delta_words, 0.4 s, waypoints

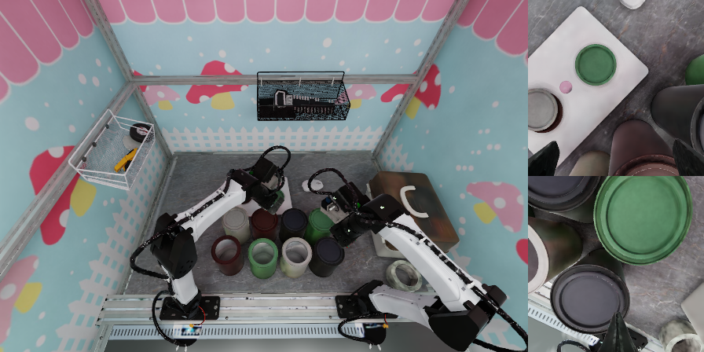R 243 683 294, -10 98 16, 83 -1 55, 0. L 13 710 456, 28 89 35, 76 2 -65, 99. Camera 878, 0 78 63, 100 0 0

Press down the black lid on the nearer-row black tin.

R left 19 down 31 near 28 tipnear 5 ccw 6 tipright 3 L left 41 up 14 away 57 tipaway 5 ccw 7 tipright 4 open 1
